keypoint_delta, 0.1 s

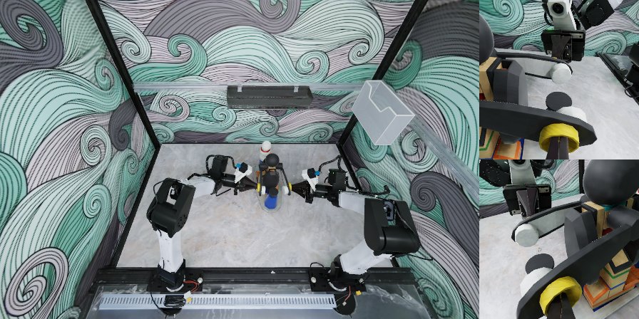R 234 728 471, -94 19 28, 31 15 94, 0. L 72 720 472, 98 20 -7, -5 -13 -99, 0. Camera 869, 0 75 66, 100 0 0

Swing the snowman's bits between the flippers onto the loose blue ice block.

R496512507500505496500506495 L509518505499506500498508499
